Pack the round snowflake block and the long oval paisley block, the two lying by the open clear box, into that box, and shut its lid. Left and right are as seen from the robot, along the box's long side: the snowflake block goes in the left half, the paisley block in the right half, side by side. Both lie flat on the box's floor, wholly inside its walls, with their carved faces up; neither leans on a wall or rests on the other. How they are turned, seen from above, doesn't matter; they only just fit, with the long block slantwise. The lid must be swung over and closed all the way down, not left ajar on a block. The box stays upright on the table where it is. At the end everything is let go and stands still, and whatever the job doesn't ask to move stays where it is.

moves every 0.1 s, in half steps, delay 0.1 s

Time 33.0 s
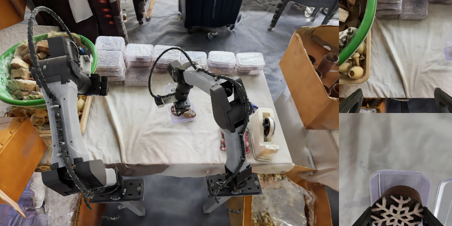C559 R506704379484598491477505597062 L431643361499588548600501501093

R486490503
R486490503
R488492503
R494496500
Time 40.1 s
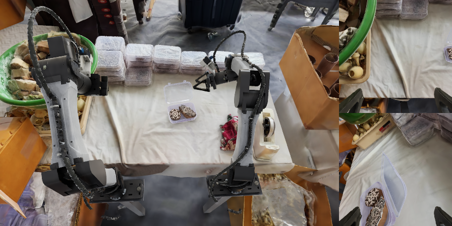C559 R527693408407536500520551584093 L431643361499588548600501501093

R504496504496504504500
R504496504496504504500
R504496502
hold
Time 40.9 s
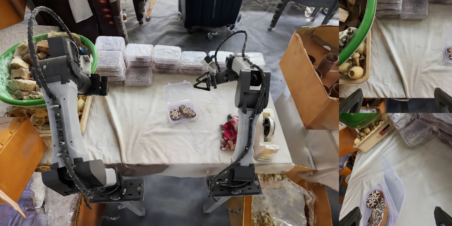C559 R528692408406534502521553583093 L431643361499588548600501501093

R475506486500498500500
R452510474
R435506463502496498500
R422480466512494499500
R441456484526496498500
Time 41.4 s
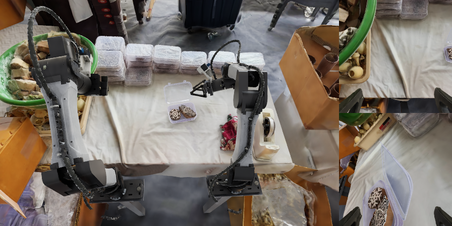C559 R523700402406534498520560577093 L431643361499588548600501501093

R468452498532498496500
R490454503532500496500
R498460502531500494500
R498464494529500492500
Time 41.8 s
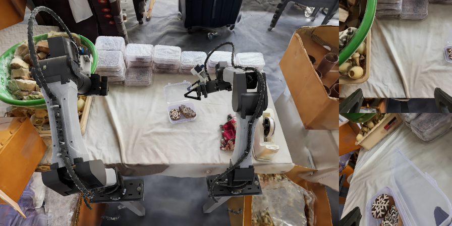C559 R517697398406534499519554582093 L431643361499588548600501501093

R501466490531500492500
R501466490531500490500
R503470490531500488500
R503472490535500485500
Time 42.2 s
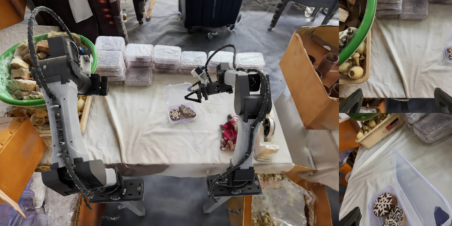C559 R517695395406534502519547586093 L431643361499588548600501501093

R503474490537498483500
R503476488540498479500
R503478490542498479500
R503482488542498477500
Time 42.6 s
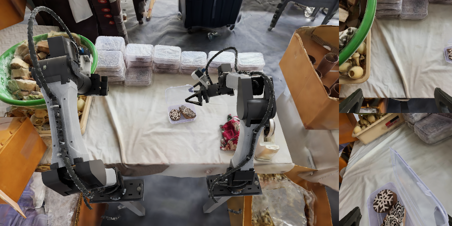C559 R518694392408539506521538590093 L431643361499588548600501501093

R503482488544496477500
R501482488544496477500
R501482488544496477500
R502484478540496475500
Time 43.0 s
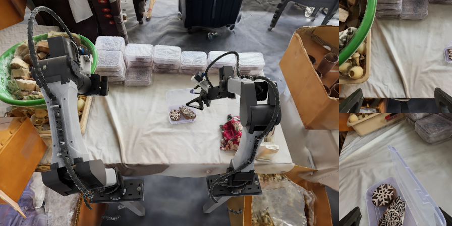C559 R519694388411545510523524594093 L431643361499588548600501501093

R504486468536496473500
R508494450526496468500
R513504437521496465500
R509504455516498471500
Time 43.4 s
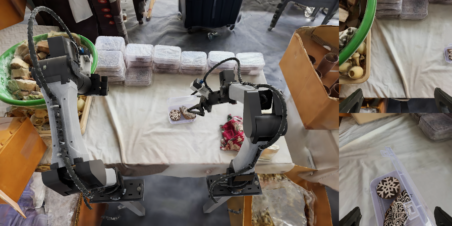C559 R520694380416552514523512597093 L431643361499588548600501501093

R511520453508498469500
R511532453505498464500
R511528461504498468500
R513532465506498472500
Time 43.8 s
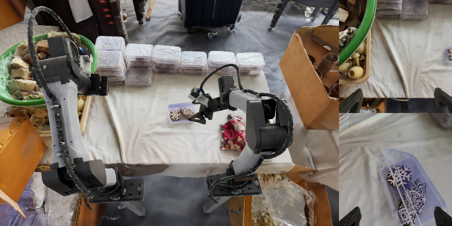C559 R521698371422562512523509597093 L431643361499588548600501501093

R512530477508500475500
R509526481508500478500
R507522492511498483500
R506516502515500487500
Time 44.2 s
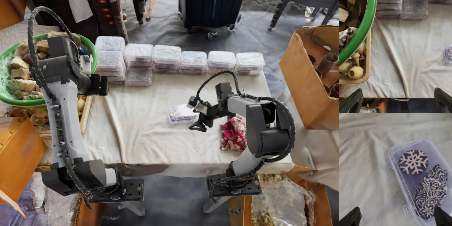C559 R522704365428569509523511597093 L431643361499588548600501501093

R506516504515500487500
R504512506513498489500
R501506512515498491500
R501508512513500491500
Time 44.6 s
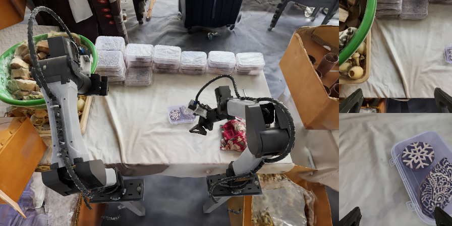C559 R523707363430571510523510597093 L431643361499588548600501501093

R501514508511498493500
R504518506509498493500
R504520504507500492500
R504520502505500490500
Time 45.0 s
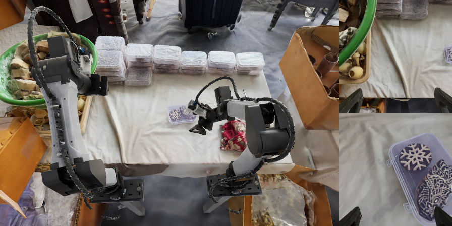C559 R522708365429570512522506597093 L431643361499588548600501501093

R504518498503500490500
R506518498501500490500
R506518496501500490500
R506518496499500490500
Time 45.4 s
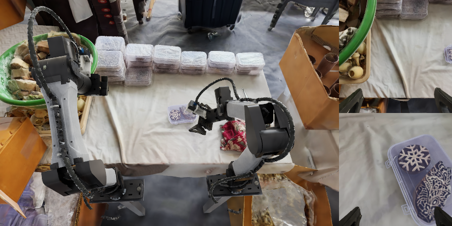C559 R522708365429569513522504597093 L431643361499588548600501501093

R506516496499500490500
R506516496499502490500
R506516494497502490500
R506514494497502492500
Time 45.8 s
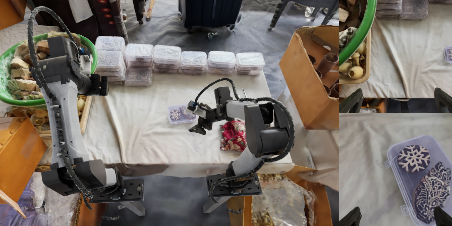C559 R522708365430570514521502598093 L431643361499588548600501501093

R506512494496502494500
R506512494494502496500
R507512492494502496500
R507510492494502496500
R507510492494504496500
R507510492494504496500
R507512492494504496500
R507512492494504496500
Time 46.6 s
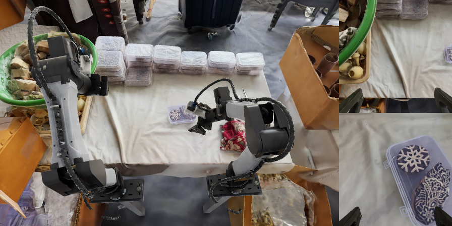C559 R522708366430570515521501598093 L431643361499588548600501501093

R507510492494504496500
R513490493494504496500
R517470491492504495500
R523440490492504495500
R527412490494502496500
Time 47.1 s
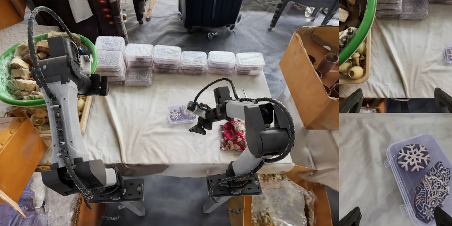C559 R523708365432572513521503598093 L431643361499588548600501501093

R522396500
R518390505508500505500
R510420501508498507500
R506448498506498506500
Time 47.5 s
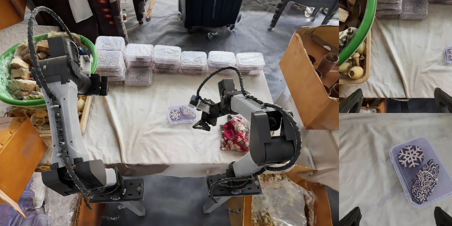C559 R526698364434575511523506597093 L431643361499588548600501501093

R500462502506498506500
R497462510510498507500
R497460514514498507500
R497460518516498507500
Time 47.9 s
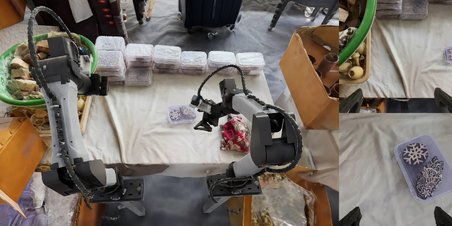C559 R527697362435575508523509597093 L431643361499588548600501501093

R497462518514498507500
R497470512510500507500
R496484504506498506500
R496494498
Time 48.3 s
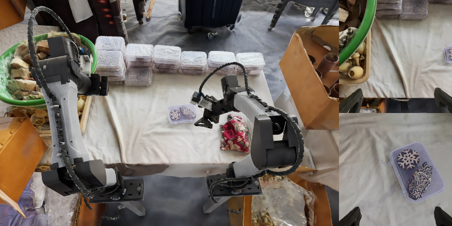C559 R527693364434574513522503597093 L431643361499588548600501501093

R496500498
hold
hold
R500504498
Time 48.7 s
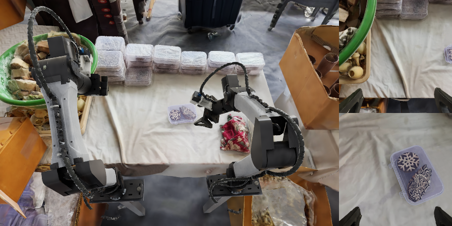C559 R527692364432572513522503598093 L431643361499588548600501501093

R500504498
R500504498
R500504498
R500504498
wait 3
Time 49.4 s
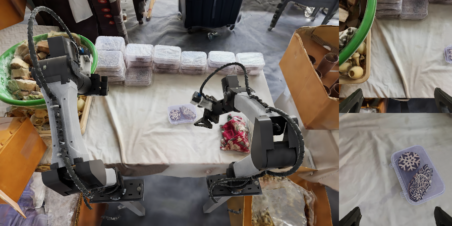C559 R527692364432572512522504598093 L431643361499588548600501501093

hold
hold
hold
hold
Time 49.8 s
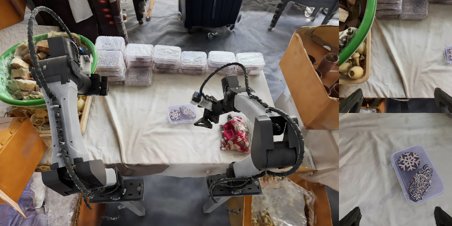C559 R527692364432572513522503598093 L431643361499588548600501501093

hold
hold
hold
hold
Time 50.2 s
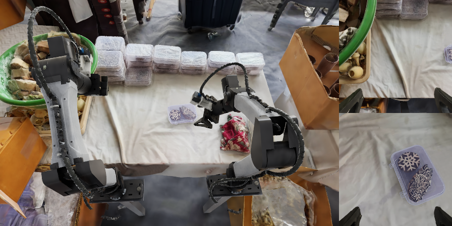C559 R527692364432572513522503598093 L431643361499588548600501501093

hold
hold
hold
hold
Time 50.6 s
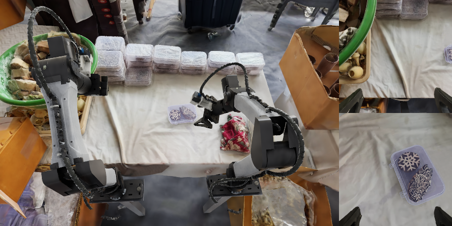C559 R527692364432572513522503598093 L431643361499588548600501501093

done
